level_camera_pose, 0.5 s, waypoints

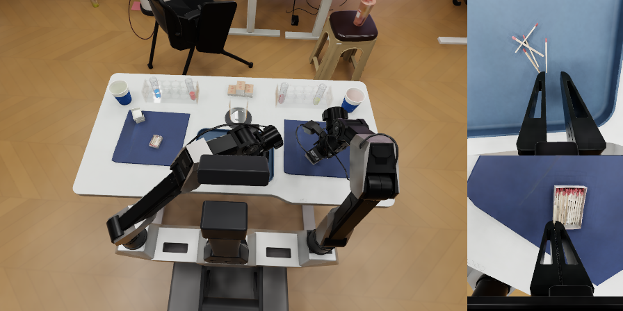R 296 847 447, -13 97 19, 82 -1 58, 1. L 70 858 448, 9 91 41, 99 -5 -11, 14. Camera 909, 0 88 47, 100 -1 0
R574712362487597519582499558001 L517714362509591541599495489014

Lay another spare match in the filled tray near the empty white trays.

R577719366487597519582500557000 L517723364508591540599496489015
